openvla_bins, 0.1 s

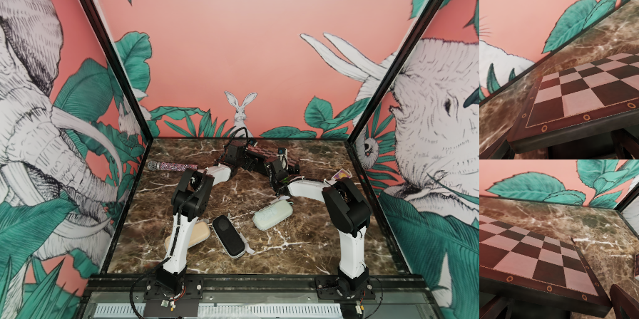R 221 31 1009, 41 -35 85, 91 3 -42, 93. L 43 -24 1071, 42 -27 87, 77 60 -19, 92. Camera 894, 2 -63 -78

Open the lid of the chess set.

133 130 126 128 127 128 252 124 126 129 129 129 129 254
